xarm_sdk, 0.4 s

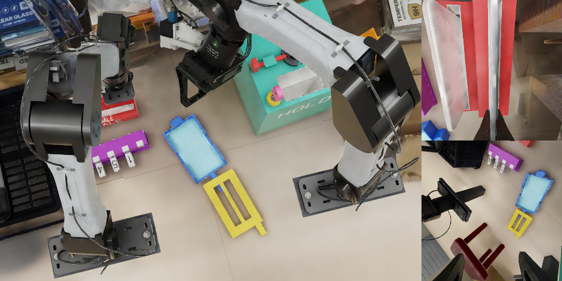R 219 6 324, -40 48 -78, 41 -67 -62, 63. L 342 176 83, 9 14 -99, 100 3 9, 7. Camera -8 36 1157, 16 -4 -99, -23 -97 0
right.set_servo_cartesian([218.8, 6.3, 323.7, -141.3, 4.1, 34.6])
right.set_gripper_position(581)
left.set_servo_cartesian([342.0, 176.2, 83.4, 174.7, -7.9, 92.4])
left.set_gripper_position(63)

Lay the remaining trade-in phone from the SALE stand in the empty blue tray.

right.set_servo_cartesian([201.9, 23.2, 301.0, -141.2, 4.3, 35.0])
right.set_gripper_position(829)
left.set_servo_cartesian([341.4, 174.5, 111.1, 174.7, -7.4, 91.9])
left.set_gripper_position(0)
